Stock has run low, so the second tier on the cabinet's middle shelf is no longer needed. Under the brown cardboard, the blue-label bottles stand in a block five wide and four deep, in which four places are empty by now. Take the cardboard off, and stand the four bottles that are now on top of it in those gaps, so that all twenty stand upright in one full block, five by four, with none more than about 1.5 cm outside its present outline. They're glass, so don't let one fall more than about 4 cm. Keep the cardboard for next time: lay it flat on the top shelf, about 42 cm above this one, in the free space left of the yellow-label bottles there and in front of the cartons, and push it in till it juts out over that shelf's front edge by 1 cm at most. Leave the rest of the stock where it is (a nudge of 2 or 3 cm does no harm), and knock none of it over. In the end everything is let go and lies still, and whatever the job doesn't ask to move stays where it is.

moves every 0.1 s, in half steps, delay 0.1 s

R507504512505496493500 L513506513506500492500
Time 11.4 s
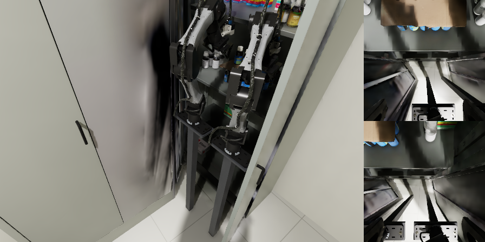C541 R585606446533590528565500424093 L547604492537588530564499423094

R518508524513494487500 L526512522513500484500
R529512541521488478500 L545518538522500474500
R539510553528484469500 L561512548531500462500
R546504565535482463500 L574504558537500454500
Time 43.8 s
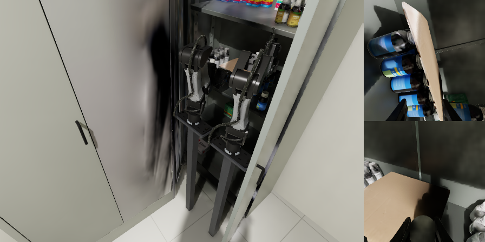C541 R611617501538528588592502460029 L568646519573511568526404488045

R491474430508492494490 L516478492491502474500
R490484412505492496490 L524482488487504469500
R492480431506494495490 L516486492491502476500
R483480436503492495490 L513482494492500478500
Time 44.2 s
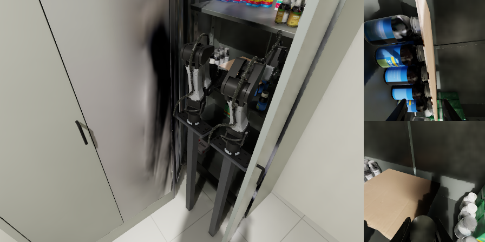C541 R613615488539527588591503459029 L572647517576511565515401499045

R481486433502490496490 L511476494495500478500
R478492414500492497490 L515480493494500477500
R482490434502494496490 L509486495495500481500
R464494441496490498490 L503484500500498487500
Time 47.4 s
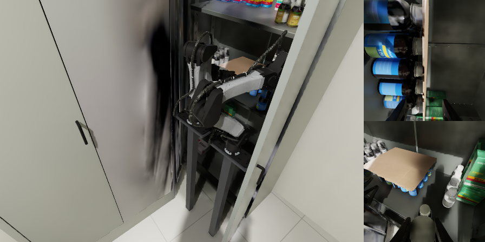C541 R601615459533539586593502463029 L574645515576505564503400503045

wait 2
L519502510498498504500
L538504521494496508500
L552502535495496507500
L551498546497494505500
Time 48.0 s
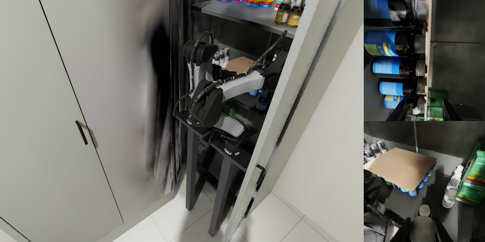C541 R601615459533539586593502463029 L579644517577507564505400505045

L541508546497494505485
L537512542497496505485
L527508530498498504462
L517502517500498503470
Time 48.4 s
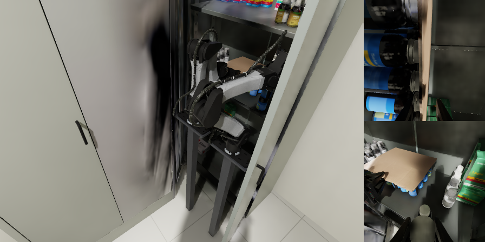C541 R601615459533539586593502463029 L584645522575509565506400507021

L509500508501498502488
L504512505
L503514503
L503514503
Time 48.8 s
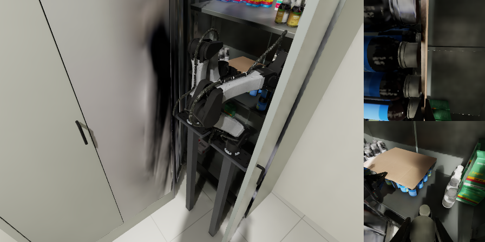C541 R601615459533539586593502463029 L585644523575507566506400505002

L503514503
L503514503
L501514502
L498514501
L493484498
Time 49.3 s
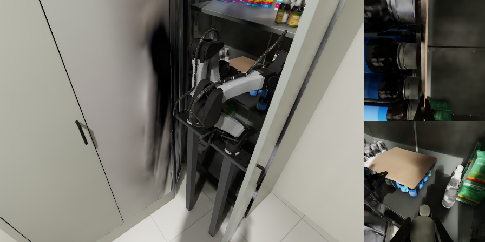C541 R601615459533539586593502463029 L585644524575507566506400504002

L486456496
L479424481
L477402469498502501499
L475384448500504497499
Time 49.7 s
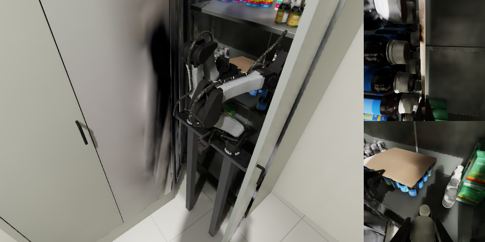C541 R601615459533539586593502463029 L583635521575509566507400506002

L474380434502504496499
L468386420
L464390416
L448400416
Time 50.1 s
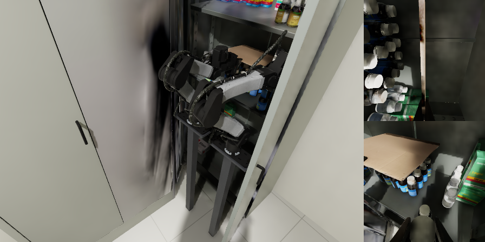C541 R602615459533539586593502463029 L579614509577505564504400502001

L435406416495498504499
L418420417494498505499
L407426416494498505499
L413444427494498505499
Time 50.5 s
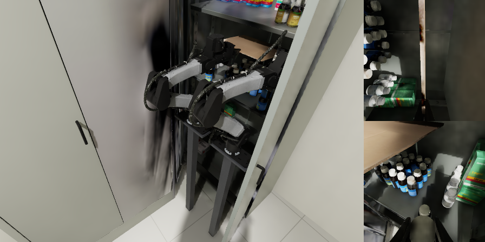C541 R602615459533539586593502463029 L569599497577504564503400502001

L421460433494498505499
L429468439495500504499
L445474455
L442466452
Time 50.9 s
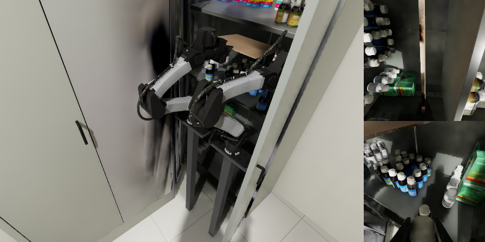C541 R602615459533539586593502463029 L558593487576509564508400505001

L438462445
L426452436504500492499
L440454446505500491499
L441464442505504491499
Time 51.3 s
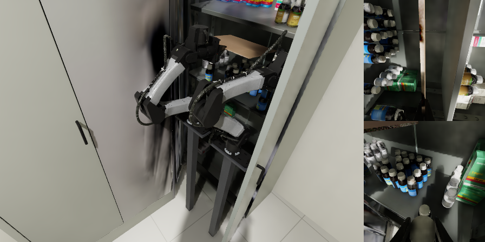C541 R602615459533539586593502463029 L548589481574512566509401507001

L445474437505508493499
L431468430506506492499
L439464442507502489499
L440440443508502488499
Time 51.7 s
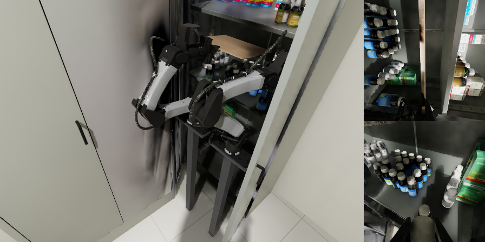C541 R602615459533539586593502463029 L540587472575512565510401507001

L439418442508502488499
L452374454513502484499
L477354475513502481499
L502370496510502487499
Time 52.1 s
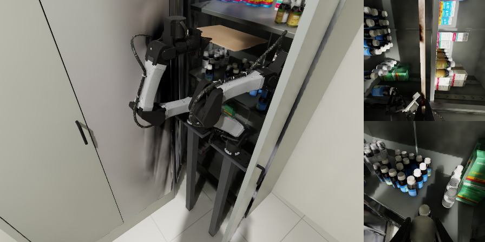C541 R602615459533539586593502463029 L530573464576505565504400503001

L508386504508502488499
L503422497508502488499
L495450491508502488499
L492474491508502488499
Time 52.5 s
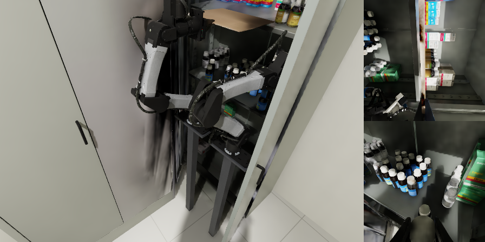C541 R602615459533539586593502463029 L531558465576503565503400502001

L494476489508502488499
L494474489508502488499
L494474489508502488499
L494474489508502488499
L492476491509502490499
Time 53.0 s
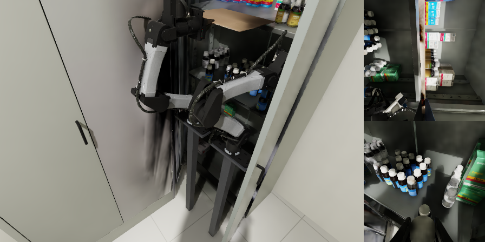C541 R602615459533539586593502463029 L531558465576503565502400502001

L494480492508500491499
L495488494505500493499
L499494498
hold
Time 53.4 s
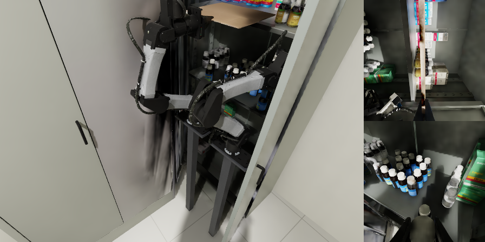C541 R602615459533539586593502463029 L530555464576497565497400498001

L503504500
L503504500
L503504500
L503504500
L503504500
L501504502
hold
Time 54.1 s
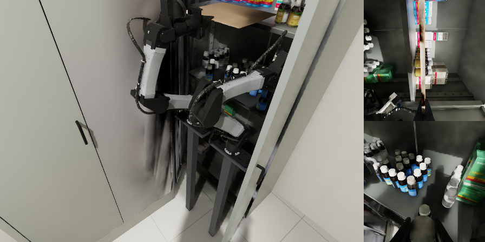C541 R602615459533539586593502463029 L530555464576497565497400498001

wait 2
R501492507509502495490 L506502516500490503499
R500482513519504492490 L511502532498478501499
R501466523533508486490 L515502555500464500499
R501444530543510480490 L516498573500456500499
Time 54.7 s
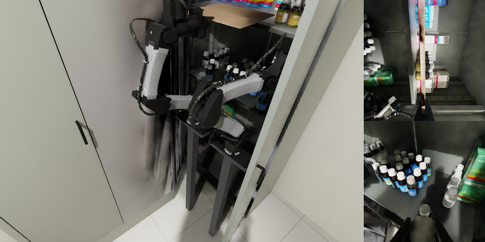C541 R601617460534537586593503462029 L531556466572498570498400499001

R511434551546510477490 L521492584502462499499
R521430566545512476490 L526488590504468499499
R523432556537512479490 L526488575504482499499
R532444557528514484490 L534488573504490499499
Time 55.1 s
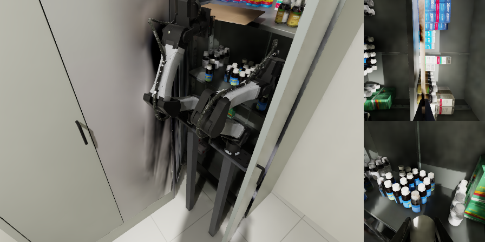C541 R599614468535521591593502463029 L533558478555500584500400500001

R536448556521514488490 L540484571
R532452564518512490490 L548488580504500499499
R526448546518510490490 L541488562
R527434548518510487490 L544490562504506499499
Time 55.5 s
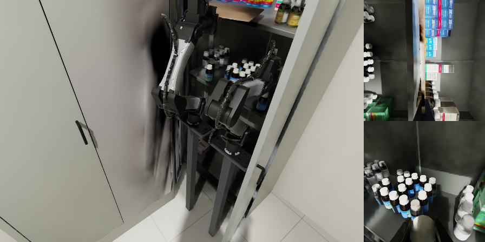C541 R603617479537520591592503461029 L539559489552501586500400501001

R526428554520508486490 L542488564506508498499
R525432570518506487490 L546492574504508499499
R521442553518506490490 L539492559504508499499
R522442557518506490490 L543496555504522499499
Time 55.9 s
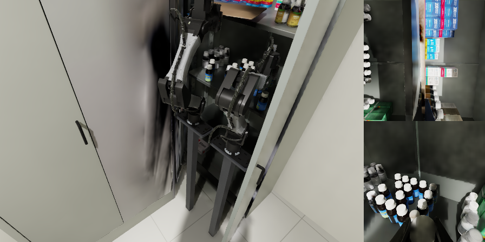C541 R605616488539519590592501461029 L544560499553502585500400502001

R526440566518506490490 L540496555504532499499
R524438573518506490490 L538492552506534498499
R524442579518506490490 L552498550504544499499
R525442580519506492490 L555504545506548501499
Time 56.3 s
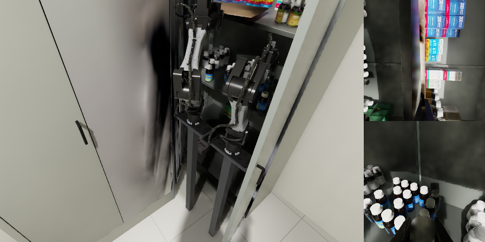C541 R608616498539519590592500460029 L548561510560503580500400503001

R526442575519506492490 L546498537507542499499
R525444578518506493490 L535506523508530501499
R525444580518504493490 L528514508511522501499
R523446577518504493490 L520520502508514501499
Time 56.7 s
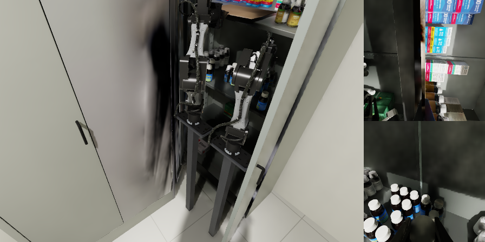C541 R611615510540518590591500460029 L554564518573504568500400505001

R523454575513504494490 L513514500506510501499
R521462569510504497490 L509508498501506502499
R520464564509504498490 L506506498
R516470554507504499490 L504506499
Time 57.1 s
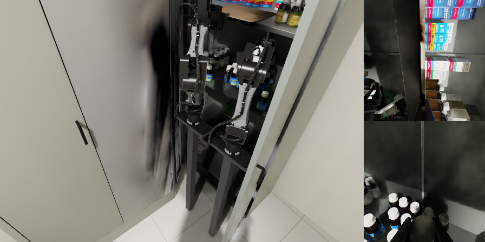C541 R614614522540516590592499460029 L556566518575501566500400502001

R511478535506504501490 L503506500
R510484528501504502490 L503506500
R510488525500504503490 L503504500
R509488526500504503490 L501504502
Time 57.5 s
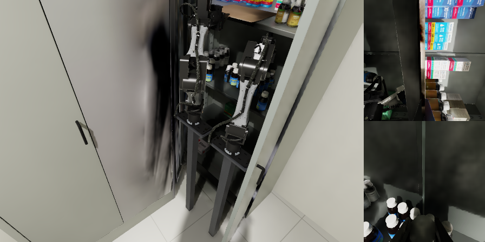C541 R615614527540518590591499459029 L556566518575501566500400502001

R508490525500502503490 L501504502
R506492523500502503490
R506492523500502503490
R506490523500502503490
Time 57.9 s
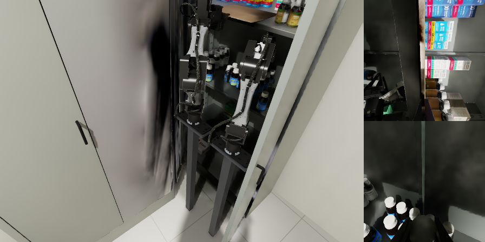C541 R617616529540521589591499459029 L556566518576501565501400501001

R505488519
R503484516
R502480512
R502476512
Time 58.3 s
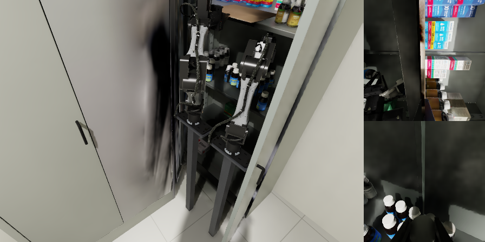C541 R617618531540524588591500459029 L556566518576502565501400501001

R502474512507502499490
R502474512507502499490
R500478510506502498490
R502488506
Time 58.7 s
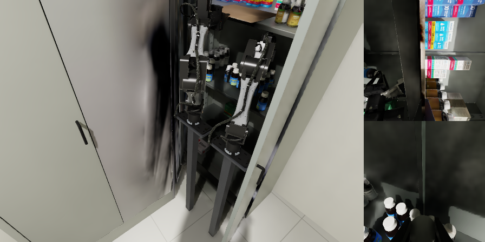C541 R617616532540523589591500459029 L556566518576502565501400501001

R503496503
hold
R501496502
R500492500
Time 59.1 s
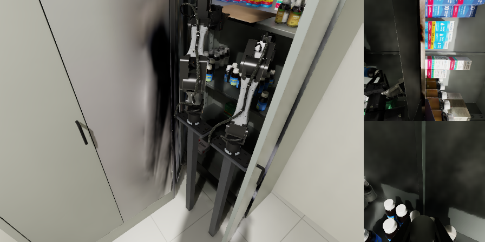C541 R617616532541523588591500458029 L556566518576502565501400501001

R500492500
R500494500
R500494500
R500494500
R500496500
R500496500
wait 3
R501524504495500504490 L499500498500500500525
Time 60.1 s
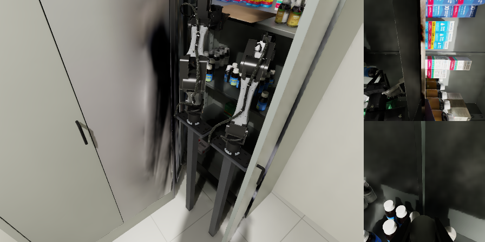C541 R617615532541522588591500458029 L556566518576502565501400501001

R502548506489500506490 L500498500500500500525
R503576510485500507490 L500496500502500499518
R503598513479500509490 L500492500
R503606513479500509490 L479490481
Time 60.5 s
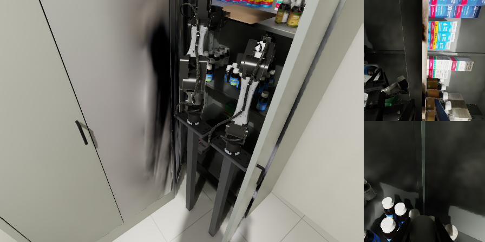C541 R618620533541526588591500458029 L556567518576503565501400503025

R502604512479500509490 L459490466
R502598512482500510490 L447494455507502505531
R503594513484500508490 L452500446508506509531
R505584512485500507490 L480506457511512522516
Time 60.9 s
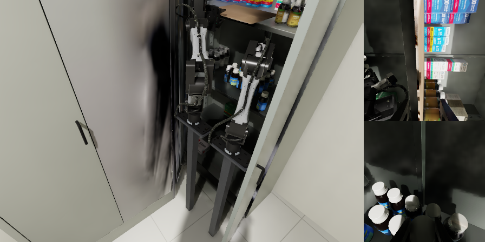C541 R619637536539537584591500458029 L547565513573501569502400500055

R505572512489500506490 L502502467520514533500
R501544507493500504490 L510502481524514542500
R501522504 L509506490527510545500
R498508501 L506510492528510547500
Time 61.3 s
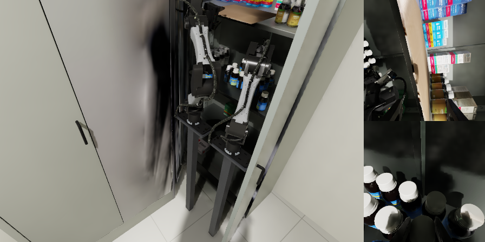C541 R619645537538542583591500458029 L547564510574505567515402491055

R498506501 L505512493530510548500
R497510500 L502510496531508550500
R497512500 L502510496531508550500
R499510498497500503514 L500510497531508550500
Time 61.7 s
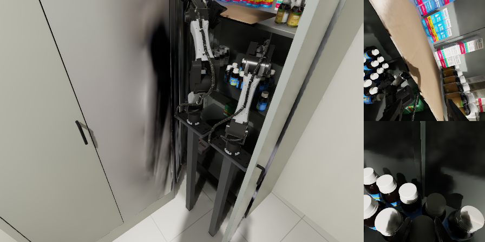C541 R619644537538541583591500458029 L548564509575513564535409477055

R499510498497500503514 L500512497531508550500
R499508498498500501512 L499510498531510550500
R497514497 L499510498529510551500
R495492491494500502500 L499510498529512551500
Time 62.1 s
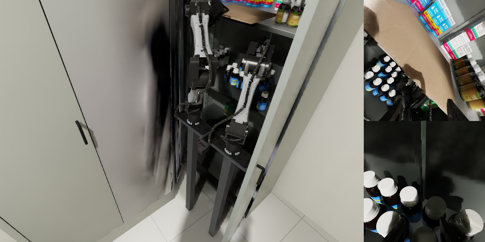C541 R620643538538539584591500458042 L548563508574520564553424462055

R494466487493500504500 L499512498529512551500
R489446468493502504514 L497514497528514549500
R484428446493504504514 L497512497527514548500
R484440446494504502508 L497512497521512535500
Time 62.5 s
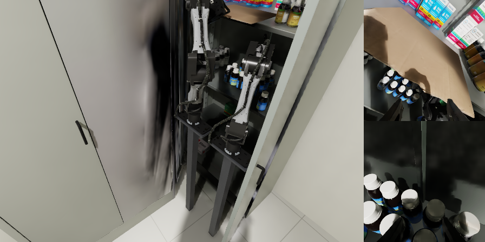C541 R619639537538540583591500458051 L548563508573529562566444449055

R480472429491506505500 L497512497518510532500
R477520413485508507500 L497512497517510530500
R476550395481510511500 L499506498518512532500
R476540390482512510500 L500504500520512533500
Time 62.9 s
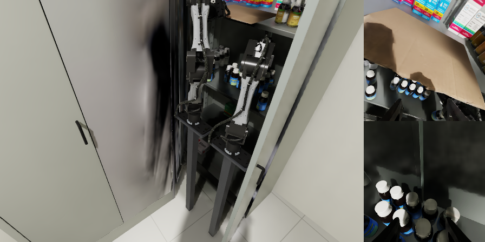C541 R617630529540538583590500456055 L549564507571534561570460441055

R479520390488514507500 L500506500518514534500
R479512393489514506500 L499508498517514533500
R482518393489514506500 L496508498517514533500
R482526390488514507500 L497510497517514533500
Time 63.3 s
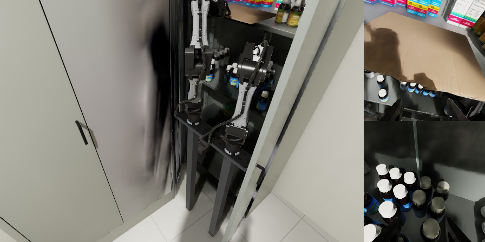C541 R612631515543541580588500452055 L549563508570539560571476434055

R483534389485514507500 L499508496518514532500
R482534388485514507500 L499508496516514528500
R481532389486514509500 L497508497513512525500
R482536390486514509500 L497506497511510522500
